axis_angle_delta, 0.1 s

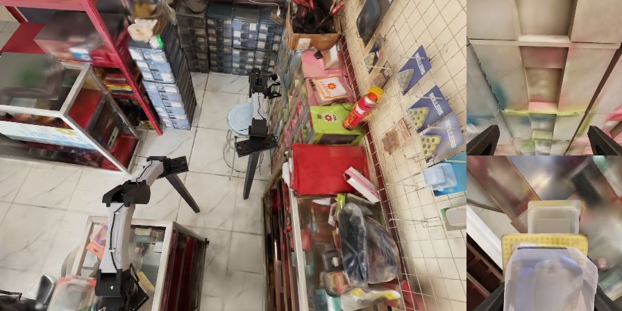R 482 -403 377, 15 -27 -95, -86 -52 1, 71. L -435 554 104, 28 93 -26, 96 -28 2, 91. Camera 466 -26 1313, -39 11 -91, 28 96 0

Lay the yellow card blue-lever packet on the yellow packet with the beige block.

right position: 1.2 -2.7 -0.2; rotation: 0.03 -0.16 0.99 0.9; gripper: 6.5
left position: -0.1 0.0 0.1; rotation: 0.04 1.00 0.05 0.3; gripper: 9.2
